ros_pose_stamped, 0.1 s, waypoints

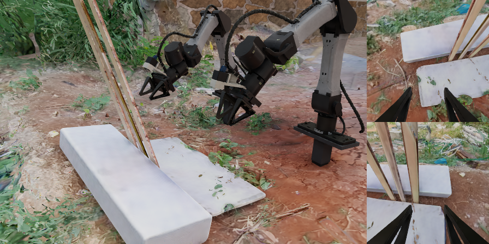R 521 -63 255, 86 20 -47, 25 -97 5, 61. L 429 315 266, 66 -3 -75, -5 -100 0, 61. Camera 905 1028 550, -41 -85 -33, -90 44 0
right_pose: {position: {x: 0.5214, y: -0.0631, z: 0.2552}, orientation: {x: -0.849, y: -0.123, z: -0.512, w: 0.042}}
right_gripper: {position: 0.0614}
left_pose: {position: {x: 0.4288, y: 0.3154, z: 0.2659}, orientation: {x: 0.934, y: -0.022, z: 0.356, w: 0.008}}
left_gripper: {position: 0.0610}

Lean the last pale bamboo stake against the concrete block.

right_pose: {position: {x: 0.5117, y: -0.0714, z: 0.2612}, orientation: {x: -0.875, y: -0.144, z: -0.458, w: 0.060}}
right_gripper: {position: 0.0615}
left_pose: {position: {x: 0.4283, y: 0.3152, z: 0.2657}, orientation: {x: 0.936, y: -0.022, z: 0.352, w: 0.009}}
left_gripper: {position: 0.0618}
